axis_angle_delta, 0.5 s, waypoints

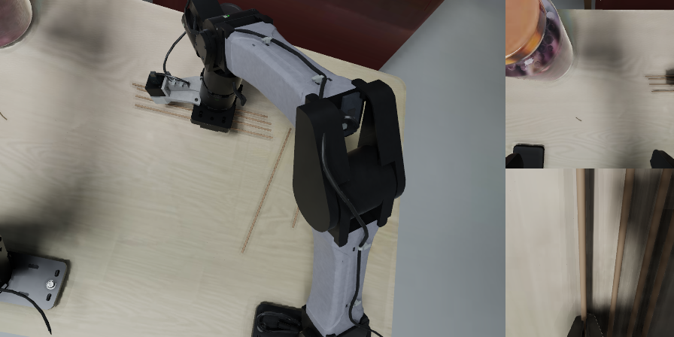R 329 -6 14, -2 0 -100, 100 2 -2, 3. L 279 301 306, 46 1 -89, 2 -100 -1, 92. Camera -7 7 702, 36 -14 -92, 18 -96 22

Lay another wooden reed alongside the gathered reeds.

right position: 0.3 0.3 0.2; rotation: 0.51 -0.68 -0.53 1.4; gripper: 1.8
